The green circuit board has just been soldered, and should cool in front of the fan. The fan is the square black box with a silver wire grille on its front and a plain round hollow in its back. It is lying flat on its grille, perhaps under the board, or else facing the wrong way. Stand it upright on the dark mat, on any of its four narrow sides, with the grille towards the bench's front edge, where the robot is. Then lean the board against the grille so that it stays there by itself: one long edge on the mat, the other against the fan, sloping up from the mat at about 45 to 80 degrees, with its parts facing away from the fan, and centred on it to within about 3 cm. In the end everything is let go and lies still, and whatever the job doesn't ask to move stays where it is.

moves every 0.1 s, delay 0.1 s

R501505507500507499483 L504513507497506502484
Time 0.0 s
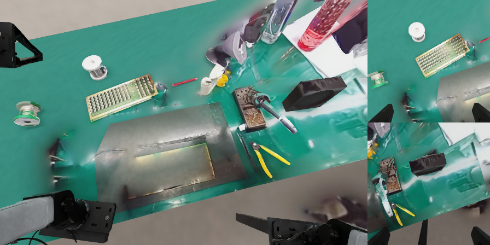C566 R597565291503589546599502489095 L421562311507587549599499489095

R502511515501514499483 L509525513495512504483
R502512515501514499491 L509527514494512504491
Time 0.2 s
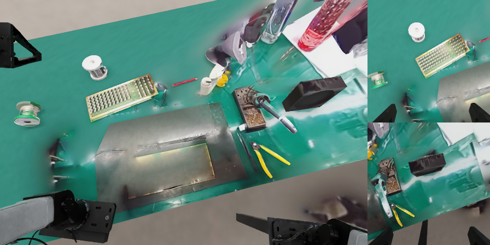C566 R597565292504589546599502487083 L421564312507588548599499487083

R504513518502518499500 L510531517494514505500
R507513521502522498500 L510531519495516506500
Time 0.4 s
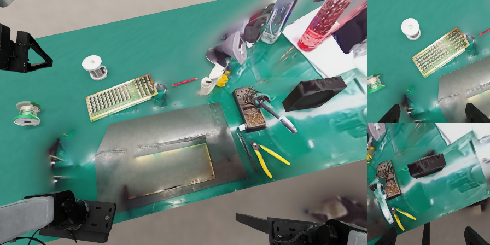C566 R597568294507589545598502481079 L423569314509590543598500480079

R506511519502519498500 L509526516496514505500
R507513520502521498500 L509529518495516506500
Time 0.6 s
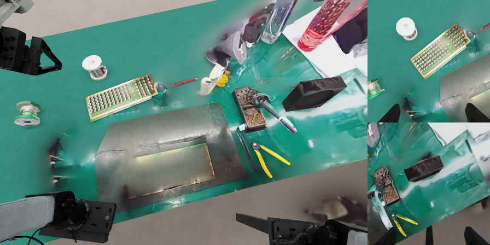C566 R597570297511589545596501474079 L425574316510591539596502473079

R508513521503523498500 L510531519495517506500
R507511518503520498500 L509526515495515505500
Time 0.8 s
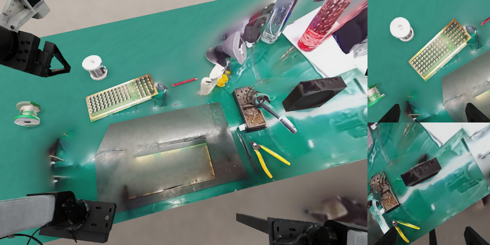C566 R597572299516589544594500465079 L426578319510593536594503466079

R507512519503522498500 L510530516494516505500
R508513519503523498500 L510531517494517506500
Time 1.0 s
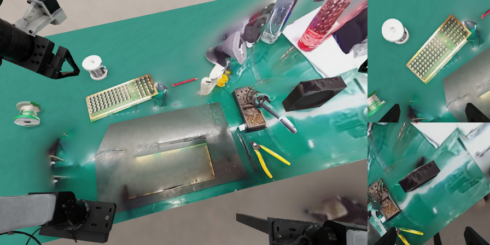C566 R597574302520588543590500457079 L428583322511594532591504458079

R506511516502520498500 L509527513495515505500
R507513516502521497500 L510532513494516505500
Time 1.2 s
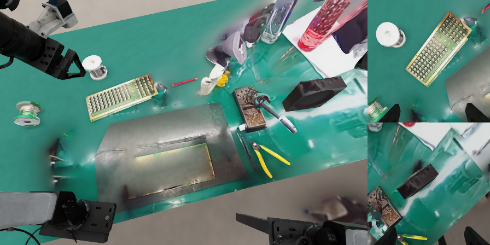C566 R597576305524588541586500449079 L430587325511595528587505451079

R507514516503523497500 L509534514493517506500
R506510513503520497500 L508528512494515505500
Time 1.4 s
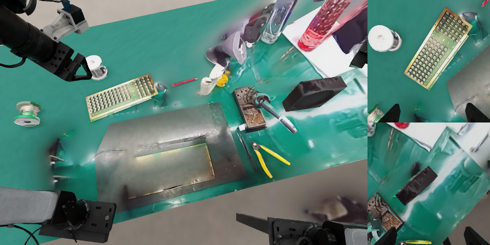C566 R598578308528588539581499442079 L431592327511596525583505445079

R507511513503522497500 L509533512493516506500
R508511514503523496500 L509532513494517506500
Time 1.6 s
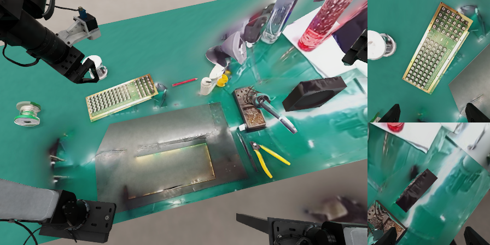C566 R598581310532587537576499435079 L433598329510598520578505438079

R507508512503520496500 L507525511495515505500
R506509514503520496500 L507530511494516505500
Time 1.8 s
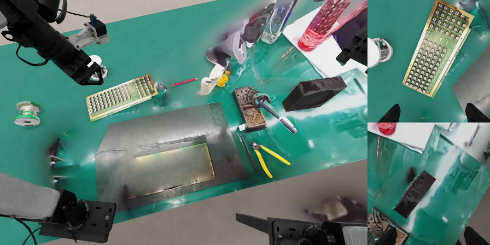C566 R598584312536587533569498428079 L434603330509598516573505432079

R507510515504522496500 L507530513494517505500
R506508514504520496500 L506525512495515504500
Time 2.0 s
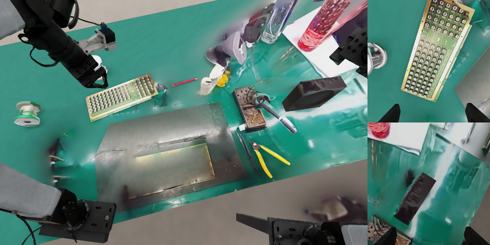C566 R598586314540587530563498422079 L435608332507599512568504426079

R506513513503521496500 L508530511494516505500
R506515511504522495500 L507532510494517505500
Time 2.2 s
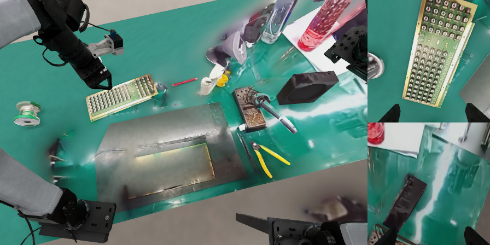C566 R599589316543586527556498417079 L436613334506599508562503421079

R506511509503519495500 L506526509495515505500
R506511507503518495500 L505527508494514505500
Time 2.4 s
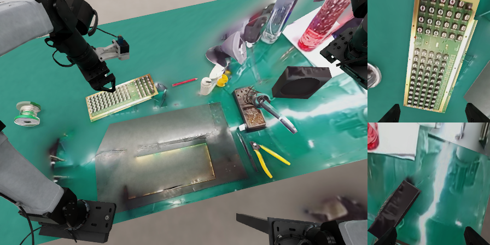C566 R599592318546586523548499412079 L437619336504600505555502417079

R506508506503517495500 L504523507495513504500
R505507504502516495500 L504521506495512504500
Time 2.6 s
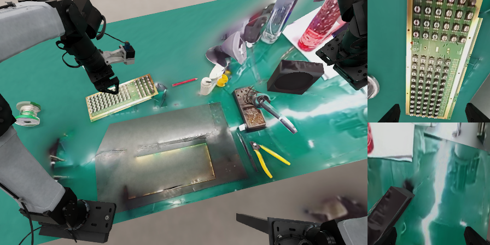C566 R599595320548585521541499409079 L438623337502600503550501413079

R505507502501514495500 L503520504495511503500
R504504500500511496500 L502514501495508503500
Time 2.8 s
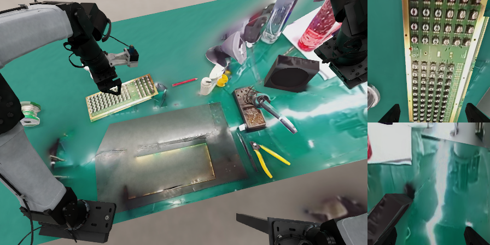C566 R599597322550584519534501406079 L439627338500600501545501411079

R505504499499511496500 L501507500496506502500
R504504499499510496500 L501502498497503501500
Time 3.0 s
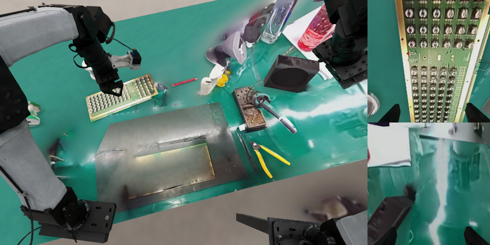C566 R599598323551584518530502405079 L439629339499600500541500409079

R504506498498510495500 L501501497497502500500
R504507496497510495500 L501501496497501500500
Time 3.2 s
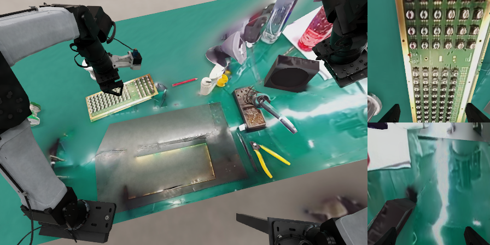C566 R600599324552584516525503403079 L439629339499600500540500408079

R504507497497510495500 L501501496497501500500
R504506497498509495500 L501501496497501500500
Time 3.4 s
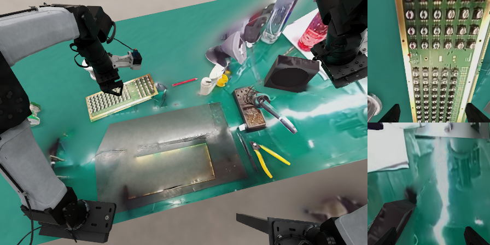C566 R600601324552584514521503402079 L439629339499600500540500408079

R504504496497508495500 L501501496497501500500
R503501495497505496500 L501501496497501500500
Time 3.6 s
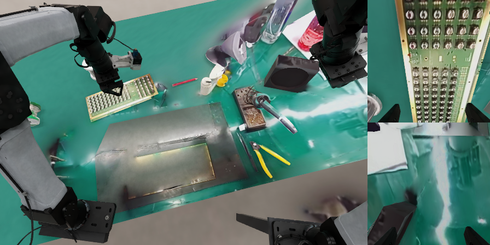C566 R600602325553584512517503402079 L439629339499600500540500408079

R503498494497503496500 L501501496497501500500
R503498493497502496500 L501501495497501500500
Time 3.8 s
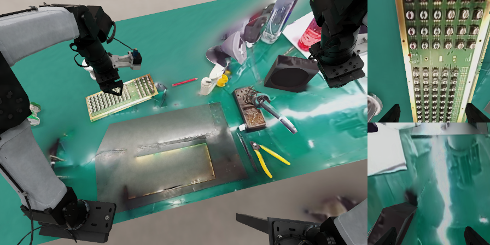C566 R600603325553584511515504401079 L439629340499600500540501408079

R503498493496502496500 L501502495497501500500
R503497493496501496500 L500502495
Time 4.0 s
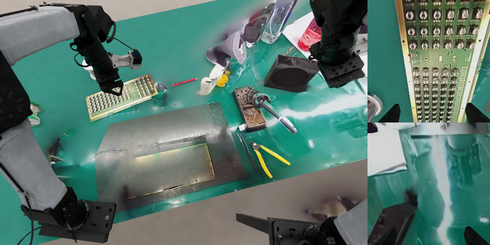C566 R600603325553584511515504401079 L439629340499600499539500408079

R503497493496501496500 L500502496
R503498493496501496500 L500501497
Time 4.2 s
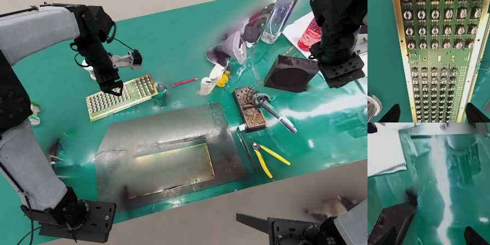C566 R600602325553584511514504401079 L439629339499600499539500408079

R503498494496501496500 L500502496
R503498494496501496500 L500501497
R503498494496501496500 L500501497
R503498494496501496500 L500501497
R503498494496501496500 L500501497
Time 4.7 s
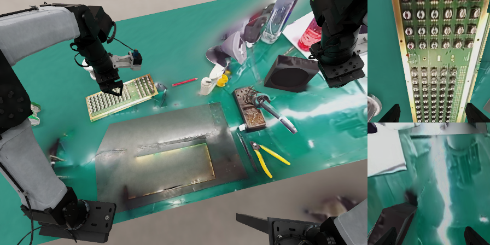C566 R600602325554584511514504401079 L439629339499600499539500408079

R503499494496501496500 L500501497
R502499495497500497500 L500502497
